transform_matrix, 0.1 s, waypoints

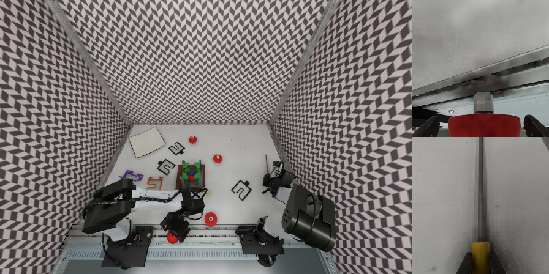R 288 -429 15, 68 -14 -72, -21 -98 -1, 15. L 2 101 33, -43 25 -87, -50 -87 0, 79. Camera -45 -55 799, 63 1 -77, 0 -100 -1
right matrix: 0.701 -0.209 0.682 0.288 -0.156 -0.978 -0.140 -0.429 0.696 -0.008 -0.718 0.015; gripper: 0.015
left matrix: 0.751 -0.499 -0.432 0.002 -0.433 -0.866 0.248 0.101 -0.498 0.001 -0.867 0.033; gripper: 0.079

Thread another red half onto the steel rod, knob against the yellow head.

right matrix: 0.694 -0.211 0.689 0.287 -0.152 -0.978 -0.147 -0.429 0.704 -0.003 -0.710 0.014; gripper: 0.004
left matrix: 0.752 -0.500 -0.431 0.002 -0.437 -0.866 0.242 0.099 -0.494 0.006 -0.869 0.032; gripper: 0.080
